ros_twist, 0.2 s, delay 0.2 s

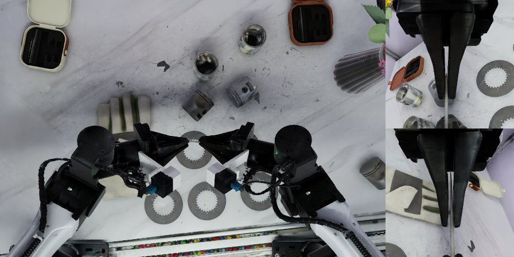R 280 -29 174, 24 91 -33, 81 -1 58, 2. L 276 21 178, 21 -93 -31, -81 1 -59, 5. Camera 274 12 865, 5 -2 -100, -1 -100 2

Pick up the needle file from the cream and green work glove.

right_twist: {linear: {x: -0.003, y: 0.005, z: 0.001}, angular: {x: 0.01, y: 0.01, z: 0.01}}
right_gripper: {position: 0.000}
left_twist: {linear: {x: 0.012, y: 0.005, z: -0.021}, angular: {x: 0.00, y: 0.00, z: 0.00}}
left_gripper: {position: 0.018}
